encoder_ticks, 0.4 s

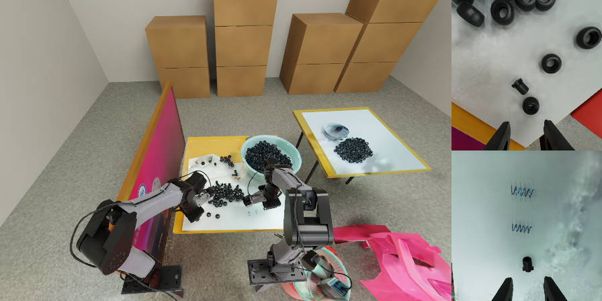R joints -3 88 54 -55 -1 -103, 245 -233 47, -1 4 -100, 99 17 -1, 31. L joints -34 86 52 -49 2 16, 216 83 48, 6 -8 -100, -77 -64 0, 35. Camera -130 -35 831, 67 -4 -74, -6 -100 0
2012,3053,2657,1417,2033,881,31,1662,3029,2635,1485,2074,2231,35

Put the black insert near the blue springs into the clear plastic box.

2007,3085,2610,1488,2034,801,31,1650,3067,2597,1556,2073,2217,34
